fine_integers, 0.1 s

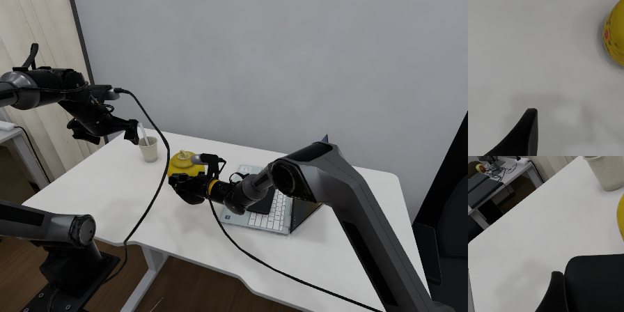R 303 230 127, 31 92 -26, 76 -40 -51, 64. L 252 380 269, 49 14 -86, 29 -96 1, 99. Camera -189 -102 620, 77 27 -58, 33 -95 0
30270,22978,12658,-18203,-6574,-9267,6395,25187,37962,26854,-29346,-4414,-8138,9898

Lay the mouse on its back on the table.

26402,25051,9346,-18563,-10346,-9503,5336,25286,38261,26932,-29169,-4484,-8218,9976
